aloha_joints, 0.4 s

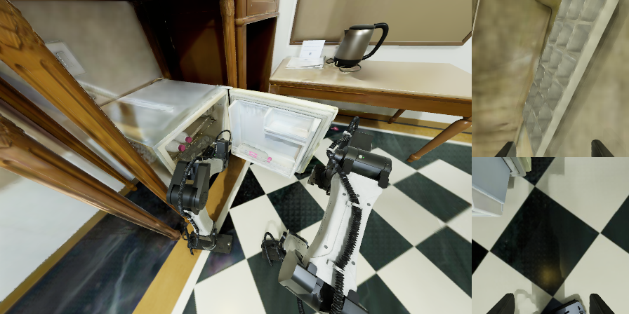R joints -27 63 83 -86 0 0, 187 -261 280, 37 -18 -91, -44 -90 0, 56. L joints -4 97 52 11 -50 38, 426 267 155, 58 73 -36, 11 -51 -85, 57. Camera -91 -4 722, 65 12 -75, 12 -99 -6
[-0.078, 1.690, 0.910, 0.184, -0.879, 0.668, 0.60, -0.471, 1.100, 1.452, -1.501, -0.003, -0.007, 0.59]

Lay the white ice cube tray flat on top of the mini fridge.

[-0.014, 1.745, 0.860, 0.439, -0.707, 1.174, 0.59, -0.471, 1.100, 1.452, -1.501, -0.003, -0.007, 0.59]
